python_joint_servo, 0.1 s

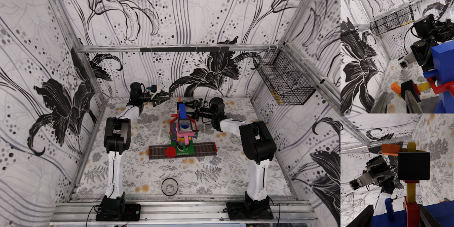R joints 16 120 75 38 -54 93, 478 -25 204, 33 94 -8, -20 -1 -98, 62. L joints -6 137 107 35 78 13, 535 70 251, 7 -100 -1, -94 -7 -34, 25. Camera -129 58 897, 64 0 -77, -1 -100 -1
right.servo_j([0.287, 2.102, 1.305, 0.657, -0.943, 1.631])
right.gripper.move(0.062)
left.servo_j([-0.098, 2.398, 1.874, 0.613, 1.366, 0.235])
left.gripper.move(0.025)

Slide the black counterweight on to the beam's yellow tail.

right.servo_j([0.251, 2.113, 1.284, 0.622, -0.883, 1.635])
left.gripper.move(0.026)
